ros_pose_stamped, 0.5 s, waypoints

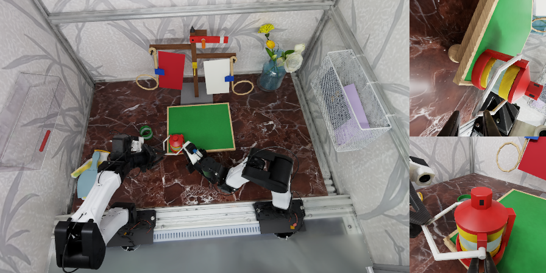R 254 74 111, 74 65 -16, 66 -75 1, 8. L 233 166 124, 38 -70 -60, 39 -47 79, 26. Camera -135 4 987, 45 -2 -89, -7 -100 -1
right_pose: {position: {x: 0.2536, y: 0.0743, z: 0.1106}, orientation: {x: -0.712, y: -0.274, z: -0.606, w: 0.227}}
right_gripper: {position: 0.0078}
left_pose: {position: {x: 0.2330, y: 0.1655, z: 0.1239}, orientation: {x: 0.853, y: 0.273, z: 0.084, w: 0.437}}
left_gripper: {position: 0.0256}

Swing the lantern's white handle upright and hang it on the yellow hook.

right_pose: {position: {x: 0.2527, y: 0.0748, z: 0.1107}, orientation: {x: -0.711, y: -0.276, z: -0.606, w: 0.227}}
right_gripper: {position: 0.0000}
left_pose: {position: {x: 0.2452, y: 0.1564, z: 0.1367}, orientation: {x: 0.874, y: 0.286, z: 0.068, w: 0.386}}
left_gripper: {position: 0.0177}
